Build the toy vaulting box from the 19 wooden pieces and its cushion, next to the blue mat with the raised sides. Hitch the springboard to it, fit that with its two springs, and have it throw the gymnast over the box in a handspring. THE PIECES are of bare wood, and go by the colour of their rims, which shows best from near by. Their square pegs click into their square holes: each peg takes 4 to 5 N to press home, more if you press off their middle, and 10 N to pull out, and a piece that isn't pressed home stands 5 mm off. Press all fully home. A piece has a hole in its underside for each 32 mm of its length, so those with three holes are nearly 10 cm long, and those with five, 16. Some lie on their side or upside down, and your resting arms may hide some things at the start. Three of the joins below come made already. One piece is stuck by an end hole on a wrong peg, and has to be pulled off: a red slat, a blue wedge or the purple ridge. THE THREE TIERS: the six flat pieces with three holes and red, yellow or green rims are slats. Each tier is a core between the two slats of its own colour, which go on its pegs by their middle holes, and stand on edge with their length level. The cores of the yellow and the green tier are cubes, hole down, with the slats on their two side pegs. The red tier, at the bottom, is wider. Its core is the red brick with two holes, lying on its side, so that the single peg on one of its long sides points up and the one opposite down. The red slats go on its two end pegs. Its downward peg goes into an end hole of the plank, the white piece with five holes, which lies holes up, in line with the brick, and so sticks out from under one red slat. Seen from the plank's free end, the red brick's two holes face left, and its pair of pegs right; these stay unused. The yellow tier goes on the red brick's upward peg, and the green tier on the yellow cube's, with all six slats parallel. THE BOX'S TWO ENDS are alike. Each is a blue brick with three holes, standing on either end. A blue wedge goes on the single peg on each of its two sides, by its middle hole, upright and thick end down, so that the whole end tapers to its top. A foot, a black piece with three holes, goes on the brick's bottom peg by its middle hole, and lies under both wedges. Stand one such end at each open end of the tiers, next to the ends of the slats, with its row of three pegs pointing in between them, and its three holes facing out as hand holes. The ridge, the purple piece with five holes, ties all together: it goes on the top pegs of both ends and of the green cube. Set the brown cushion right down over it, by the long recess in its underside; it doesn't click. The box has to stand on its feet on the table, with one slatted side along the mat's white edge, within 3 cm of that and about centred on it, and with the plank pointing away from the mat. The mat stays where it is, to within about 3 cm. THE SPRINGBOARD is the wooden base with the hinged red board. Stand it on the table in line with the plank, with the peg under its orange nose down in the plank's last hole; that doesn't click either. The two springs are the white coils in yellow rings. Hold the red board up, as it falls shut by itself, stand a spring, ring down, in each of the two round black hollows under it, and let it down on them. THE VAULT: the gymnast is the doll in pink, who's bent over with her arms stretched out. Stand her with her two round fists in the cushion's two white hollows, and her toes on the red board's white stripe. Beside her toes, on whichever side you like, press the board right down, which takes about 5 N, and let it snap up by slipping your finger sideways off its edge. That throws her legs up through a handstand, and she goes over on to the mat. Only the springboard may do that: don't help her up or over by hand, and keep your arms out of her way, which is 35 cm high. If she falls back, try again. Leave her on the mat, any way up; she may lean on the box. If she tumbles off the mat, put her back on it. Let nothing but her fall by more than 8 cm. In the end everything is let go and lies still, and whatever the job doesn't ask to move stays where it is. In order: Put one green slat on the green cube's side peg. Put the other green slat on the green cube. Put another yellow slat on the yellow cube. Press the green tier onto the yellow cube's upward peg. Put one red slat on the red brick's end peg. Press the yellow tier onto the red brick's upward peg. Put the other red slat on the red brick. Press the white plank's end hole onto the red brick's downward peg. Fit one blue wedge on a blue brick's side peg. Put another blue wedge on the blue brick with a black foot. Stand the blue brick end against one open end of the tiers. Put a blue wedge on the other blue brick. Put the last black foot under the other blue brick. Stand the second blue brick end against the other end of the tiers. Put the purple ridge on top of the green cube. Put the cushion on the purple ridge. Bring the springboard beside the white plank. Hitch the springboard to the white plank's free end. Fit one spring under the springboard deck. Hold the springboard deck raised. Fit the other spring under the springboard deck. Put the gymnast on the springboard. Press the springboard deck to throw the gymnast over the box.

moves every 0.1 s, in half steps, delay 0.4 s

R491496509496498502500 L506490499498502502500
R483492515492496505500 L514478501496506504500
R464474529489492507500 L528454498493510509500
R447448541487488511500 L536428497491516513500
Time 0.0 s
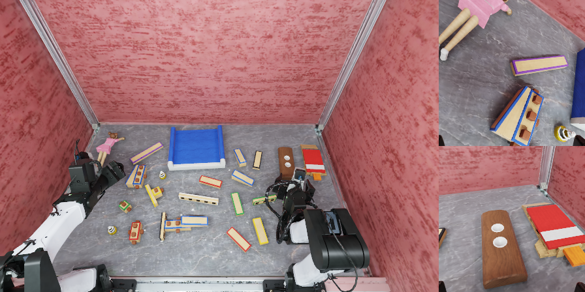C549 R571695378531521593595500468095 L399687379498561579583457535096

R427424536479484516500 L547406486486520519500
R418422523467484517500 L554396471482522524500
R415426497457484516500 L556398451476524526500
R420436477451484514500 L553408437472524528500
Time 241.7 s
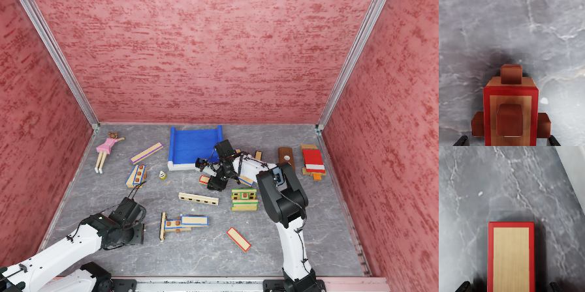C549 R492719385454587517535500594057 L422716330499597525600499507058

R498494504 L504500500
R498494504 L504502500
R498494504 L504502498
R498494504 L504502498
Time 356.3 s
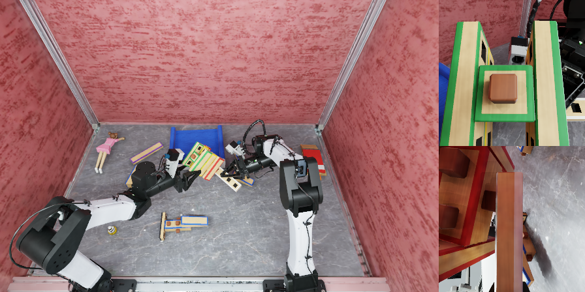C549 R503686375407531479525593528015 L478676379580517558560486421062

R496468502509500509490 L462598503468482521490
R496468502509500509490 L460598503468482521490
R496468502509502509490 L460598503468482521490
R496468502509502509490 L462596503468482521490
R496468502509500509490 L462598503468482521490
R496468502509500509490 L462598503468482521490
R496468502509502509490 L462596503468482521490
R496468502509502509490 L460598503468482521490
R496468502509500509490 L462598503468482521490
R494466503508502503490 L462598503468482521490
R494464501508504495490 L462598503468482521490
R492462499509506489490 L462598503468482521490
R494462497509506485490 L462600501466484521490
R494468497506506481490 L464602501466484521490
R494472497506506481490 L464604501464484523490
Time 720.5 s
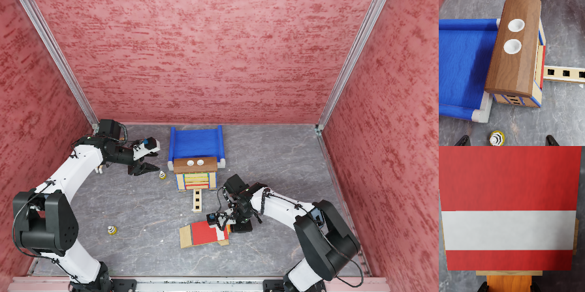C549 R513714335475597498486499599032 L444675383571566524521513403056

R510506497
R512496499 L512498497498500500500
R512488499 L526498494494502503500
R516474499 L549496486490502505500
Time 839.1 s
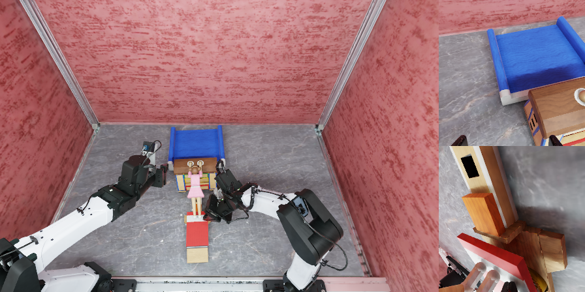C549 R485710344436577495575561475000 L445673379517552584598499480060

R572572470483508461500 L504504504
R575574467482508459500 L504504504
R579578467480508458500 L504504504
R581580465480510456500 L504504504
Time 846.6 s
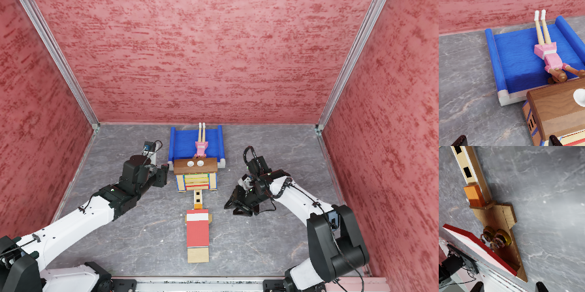C549 R508697346437578497576560476039 L446674379518552583598499480060

hold
hold
hold
hold
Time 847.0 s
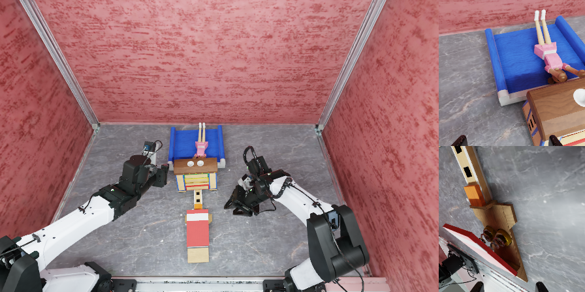C549 R507696346437578496576560476039 L446674379518552583598499480060

done
